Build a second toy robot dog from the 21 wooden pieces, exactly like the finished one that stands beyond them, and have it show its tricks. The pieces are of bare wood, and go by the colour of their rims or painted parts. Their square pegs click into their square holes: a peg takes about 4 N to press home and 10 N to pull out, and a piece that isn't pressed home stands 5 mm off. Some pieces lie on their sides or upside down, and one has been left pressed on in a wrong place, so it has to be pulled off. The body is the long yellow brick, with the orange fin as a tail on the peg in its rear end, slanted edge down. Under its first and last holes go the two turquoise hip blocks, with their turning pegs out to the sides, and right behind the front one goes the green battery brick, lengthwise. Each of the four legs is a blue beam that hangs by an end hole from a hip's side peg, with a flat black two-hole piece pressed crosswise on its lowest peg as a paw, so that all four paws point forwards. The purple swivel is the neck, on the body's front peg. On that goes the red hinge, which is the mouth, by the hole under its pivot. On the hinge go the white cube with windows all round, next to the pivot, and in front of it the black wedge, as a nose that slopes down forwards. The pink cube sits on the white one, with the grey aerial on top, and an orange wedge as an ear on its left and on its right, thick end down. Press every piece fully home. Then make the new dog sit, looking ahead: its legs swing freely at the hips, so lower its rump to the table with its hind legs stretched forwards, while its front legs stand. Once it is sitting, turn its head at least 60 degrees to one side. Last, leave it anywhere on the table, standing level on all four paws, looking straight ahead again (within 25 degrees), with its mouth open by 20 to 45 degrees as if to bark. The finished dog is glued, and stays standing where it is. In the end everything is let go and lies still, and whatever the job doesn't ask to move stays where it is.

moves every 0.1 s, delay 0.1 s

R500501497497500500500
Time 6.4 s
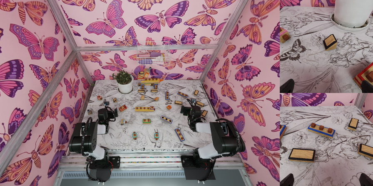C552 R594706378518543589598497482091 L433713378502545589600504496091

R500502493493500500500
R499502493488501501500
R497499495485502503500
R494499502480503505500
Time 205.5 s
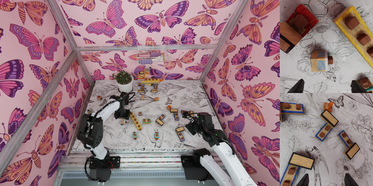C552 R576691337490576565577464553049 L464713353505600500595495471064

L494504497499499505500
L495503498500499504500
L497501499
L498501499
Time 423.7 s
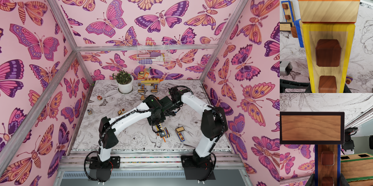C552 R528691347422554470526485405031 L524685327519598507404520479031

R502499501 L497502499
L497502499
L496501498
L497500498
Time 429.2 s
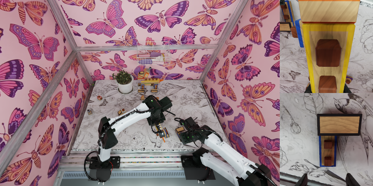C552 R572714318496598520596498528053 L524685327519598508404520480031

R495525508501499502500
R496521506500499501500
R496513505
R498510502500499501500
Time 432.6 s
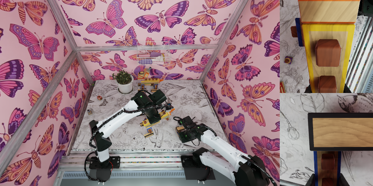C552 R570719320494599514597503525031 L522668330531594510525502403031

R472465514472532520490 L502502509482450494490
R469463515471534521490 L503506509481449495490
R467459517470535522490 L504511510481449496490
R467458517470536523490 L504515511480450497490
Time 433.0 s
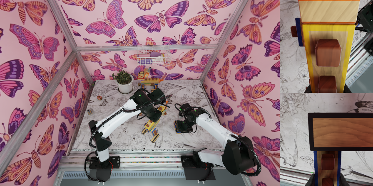C552 R563709330476597493597523487031 L520667332533594509569482430031

R468457518468536523490 L505519512480451499490
R467456518468536523490 L506524513480452501490
R467455520467536523490 L507527512482457503490
R467455521468536524490 L506527511484462503490
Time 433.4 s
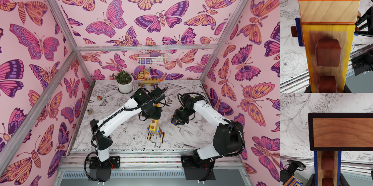C552 R555699339452586481579533448031 L520670333532595506591471470031

R468454523467537524490 L505523510488471503490
R469454526467537525490 L504520510491477503490
R470454528469535524490 L503518509493485503490
R472456530471534524490 L503518509495490503490
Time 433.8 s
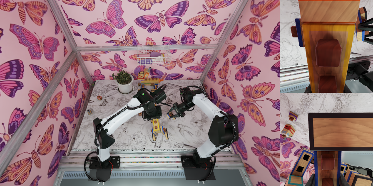C552 R546690347429568481548527416031 L520673334530595504595470498031

R475462527477528520490 L503516508497493503490
R478468524482522517490 L503515507498495503490
R480478514490514512490 L503514507498496503490
R480486504496507508490 L503514507499497503490
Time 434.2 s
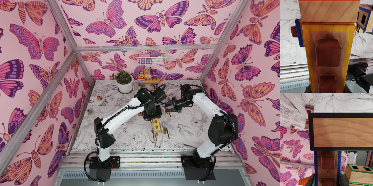C552 R540683354416553490519512403031 L520674334530595503595470503031

R484491495499502505490 L503514507499497503490
R489491491500500504490 L503513507499497503490
R495489494501500504490 L502509506
R498489495501499504490 L500505504
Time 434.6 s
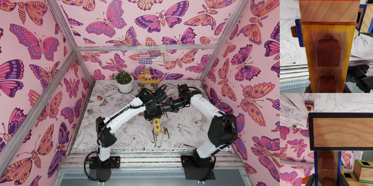C552 R535684354414550491516508402031 L520677335528596502596472505031

R499490495501499503490 L499500502
R499490494501499503490
R499490495501499503490
R499490495502499503490
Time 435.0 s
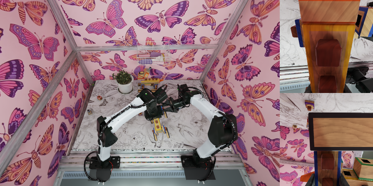C552 R535684354414550491515508402031 L521677336527596502596473506031

R500490495502499503490
R500492496501499503490
R500496497
hold
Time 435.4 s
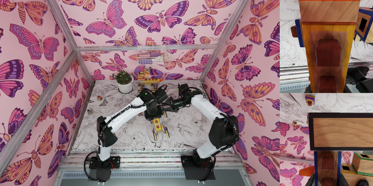C552 R534681353413548491516510402031 L521677336527596502596473506031

hold
R501502500
R501502500
R501502500
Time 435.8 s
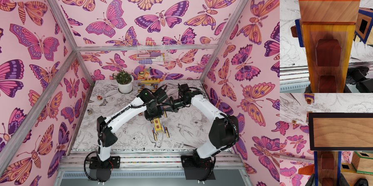C552 R534681353412547491516511402031 L521677336527596502596473506031

R501502500
R501502500
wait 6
R497503498497501499490
R495505496494502499490
R495505496493503499490
R494504497494503500490
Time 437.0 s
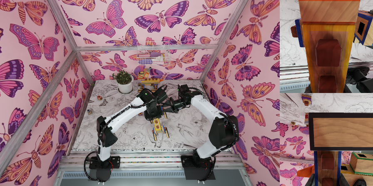C552 R534682352413548489516506401031 L520677336527596502596473507031

R495500499497502500490
R497498501
R497496501
R497495501
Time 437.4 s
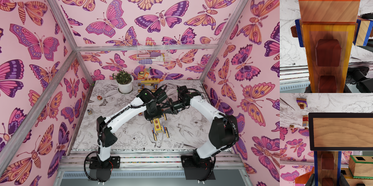C552 R534684351413547488514501401031 L520677336527596502596473507031

R497495501
R497496501
R498496501
R499496501
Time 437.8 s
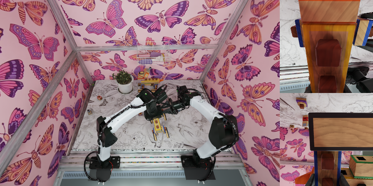C552 R533684351413547488514501401031 L520677336527596502596473507031

R500496501
R500497501
hold
hold
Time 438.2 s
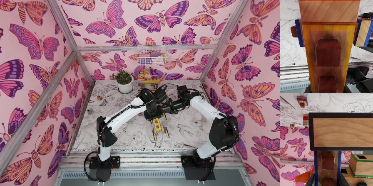C552 R533683351413547489514502401031 L520677336527596502596473507031

hold
R500498501
R499497501
R499497501
R499497501
R500498501
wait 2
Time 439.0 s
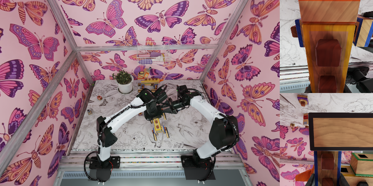C552 R533682351412547489514503401031 L520677336527596502596473507031

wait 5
R501501499
R501502499
R501502499
R501502499
R501502499
R501502498
R501502498
R501502498
R501502498
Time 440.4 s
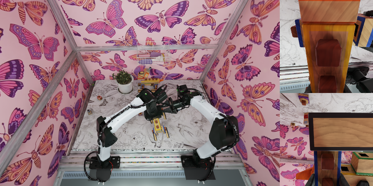C552 R533682351412547489514504401031 L520677336527596502596473507031

R501503499
R500504499
R500503499
R500502499
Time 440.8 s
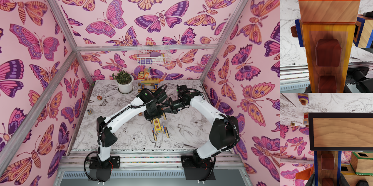C552 R533682351412547489514503401031 L520677336527596502596473507031

hold
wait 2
R497501500
R495502500500499500490
R493502499500498500490
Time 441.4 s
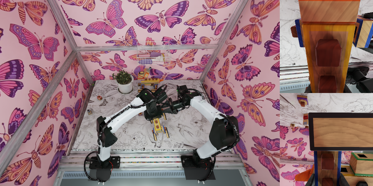C552 R533682351413547489514502401031 L520677336527596502596473507031

R492502500
R494502501
R495502502
R497502502
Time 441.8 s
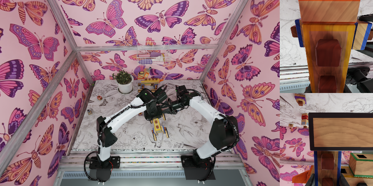C552 R531683350413548488515502401031 L520677336526596502596474507031

R497502502 L502500501
R497502502 L502500501
R497502502 L502500501
R498502501 L502500501
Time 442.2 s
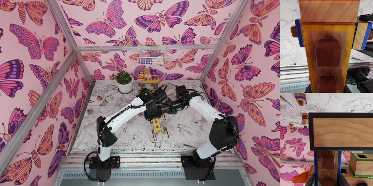C552 R531682350413548488515502401031 L520677336526597502596474507031

R498502501 L502500501
R499502500 L502500501
R499502500 L502500501
R499502500 L502500501
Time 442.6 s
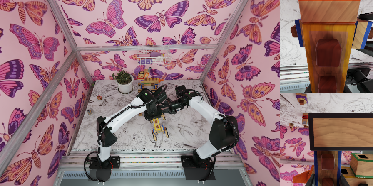C552 R531683350413548488515503401031 L520677336526597503596474507031

hold
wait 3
R497500497499498501490 L512494503503503494490
R493500495499496501490 L524487505505505488490
R490500493499495502490 L536479506508508482490
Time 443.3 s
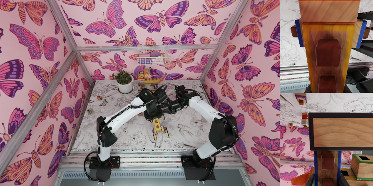C552 R530683350413547488515503401031 L520677336527596503596473507031

R488499490499494503490 L547471509511510477490
R489498491500495502490 L546471510511509477490
R491498492500496502490 L544471511511509478490
R491498492500496502490 L543472511511509478490
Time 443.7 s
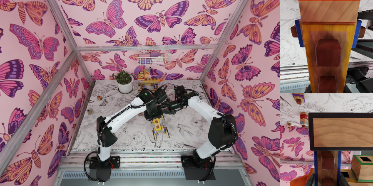C552 R529683350412546486517502401031 L521677336527596502596473507031

R491498492500496502490 L543472511511509478490
R491498492500496502490 L543472511511509478490
R491498491500496502490 L544471511511509478490
R500497497501498500490 L519486507506504490490
R508496503502501498490 L496500503501499501490
R507496503 L496500503
R506496504 L497500503
R506496504 L497500503
R505496504 L497500503
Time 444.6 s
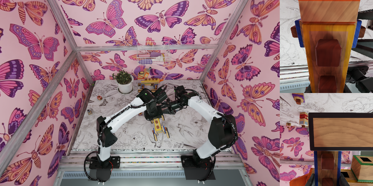C552 R529684350413546486517502402031 L521677336528596501596472507031

R505496504 L497500504
R505496505 L496500504
R504496504 L496500503
R503497503 L496500501
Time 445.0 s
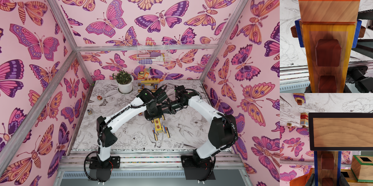C552 R530683350413547486517502401031 L522677336529596502596471506031

R501497502 L495500499
R501498502 L495501499
R501498502 L495501499
L495501499
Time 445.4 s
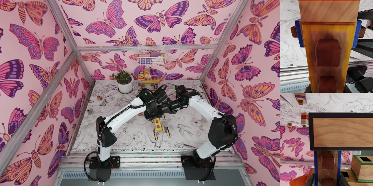C552 R530683350413548487517503401031 L522677336529596503595470505031

L495502499
L496502498
L496502498
R500500500500500500519 L496502499
R500500500500500500519 L496502499
R500500500500500500517 L496502499
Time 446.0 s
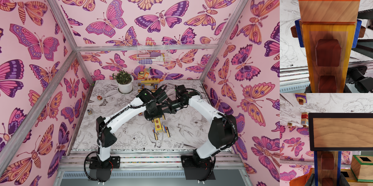C552 R530682351413548487517503402040 L521677336528596503596471505031

hold
L504499500
L505498501
R507498496499499500500 L505498501
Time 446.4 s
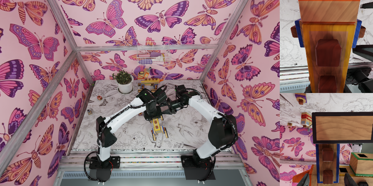C552 R530682350413548487517503402048 L519678336526597502596474506031

R513496492499498500500 L504498501
R524493494501497497500 L504498501
R531491495503496496500 L504498501
R537499492513492486500 L503499501
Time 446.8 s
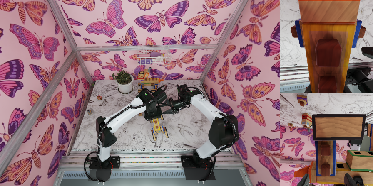C552 R534681350414549487517504402048 L519678336526597503596474506031

R540511487520488477500 L502499501
R540519481525485470500 L502499500
R540516479529483468500
R544512478530481467500 L499496499503507500490
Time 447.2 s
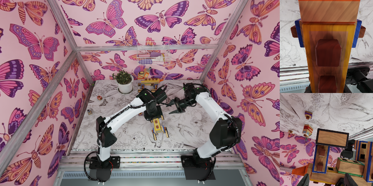C552 R547681351426567492528520406048 L520677336527596503596473506031

R547514477527481465500 L497493499507515501490
R550517478523480463500 L494488497511525502490
R552517479522480462500 L491483495515533502490
R553512479520479462500 L488483494518541504490
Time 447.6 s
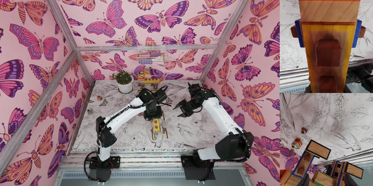C552 R560680346451587506552535422048 L520677336527596503596473493031

R554508479519479462500 L486485493520547506490
R548505482515481465500 L487497492518550510490
R543504483512484469500 L488509492516551514490
R533504487508488475500 L489525493513551518490
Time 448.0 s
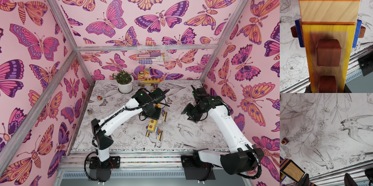C552 R571678341476596517573530438048 L519671335529595508587477457031

R527504489505491480500 L489534494510550521490
R518505492503494487500 L490543495507549522490
R512506494502496491500 L492550497504547524490
R507506495500498494500 L495559499500539523490
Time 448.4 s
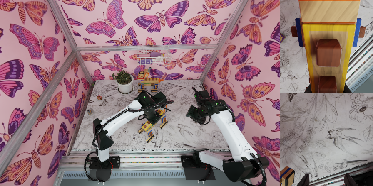C552 R579676338492597524583520448048 L518676332520598507560494420031

R505506497500499496500 L497562500499531521490
R504506498500499497500 L496553499498519515490
R503506498 L496543499499511509490
R503505498 L496530499500506506490
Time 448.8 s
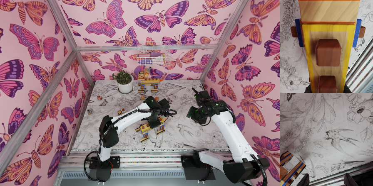C552 R580677337494597524585517450048 L517693330504600502533500406031

R502504500 L495523499500504506490
R501501501 L495517499500503505490
L494515498500503506490
L493516497499503506490
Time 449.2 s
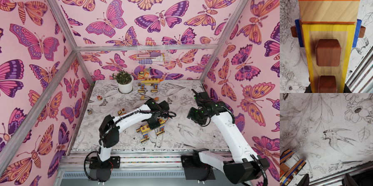C552 R580678336496597523585515450048 L518698331504600502531501405031

L492516497499503506490
L493517497499503507490
L494516497499503507490
L495516498499503506490
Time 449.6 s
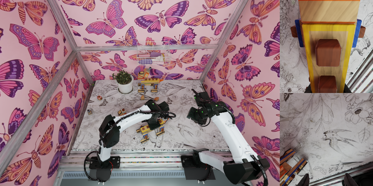C552 R580678337496597524585516450048 L518700331504600502531501405031

L496518498499503507490
L495520497498503507490
L493521496498503508490
L492517496498503508490
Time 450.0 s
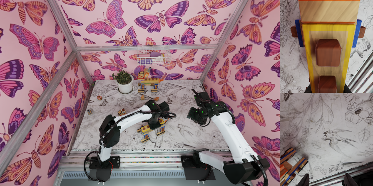C552 R580678337496597524585516450048 L519700331505600503531501405031

L492514496498503508490
L492513496498503508490
L492513496498503508490
L492513496498503508490
L492513496498503508490
L493513496498503508490
